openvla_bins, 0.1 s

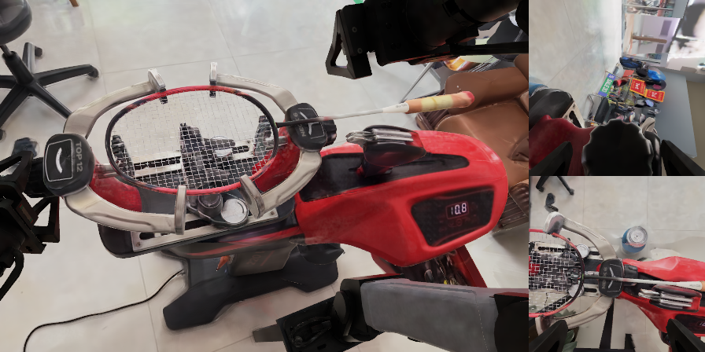R 124 -145 385, -31 2 95, 92 -26 31, 92. L -328 7 456, 2 -71 70, 7 -70 -71, 84. Camera 1479, 17 -46 -87

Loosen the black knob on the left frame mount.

128 128 128 128 128 128 255 128 128 128 128 128 127 204
